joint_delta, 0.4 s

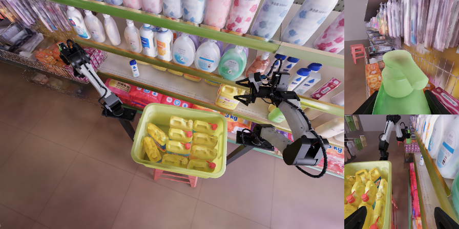R joints 11 45 36 -32 -71 -37, 149 -228 397, 6 97 -22, 100 -7 -3, 93. L joints 57 131 62 72 2 0, 319 903 272, 57 82 4, 82 -57 0, 61. Camera -407 -17 1077, 45 10 -89, 22 -98 0

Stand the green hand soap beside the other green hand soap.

R500500500500500500501 L500492499509503503460
